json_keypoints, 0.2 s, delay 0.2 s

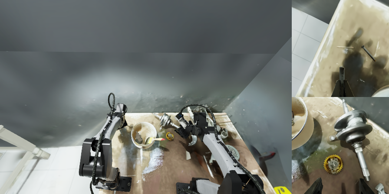R 317 -144 152, 46 44 -77, 72 -69 3, 52. L 318 274 98, 28 23 -93, 56 -83 -3, 6. Camera -79 66 854, 68 4 -73, 9 -100 3
{"right": {"points": [262.0, -197.3, 244.4, 290.6, -119.2, 150.7, 342.7, -169.1, 152.8]}, "left": {"points": [283.8, 246.4, 210.1, 325.0, 262.7, 97.7, 310.4, 284.3, 98.6]}}

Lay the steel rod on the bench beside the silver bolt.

{"right": {"points": [261.5, -193.8, 246.8, 289.5, -115.6, 152.8, 342.0, -166.0, 154.7]}, "left": {"points": [286.1, 250.2, 141.5, 325.6, 267.4, 29.0, 313.8, 283.6, 29.2]}}
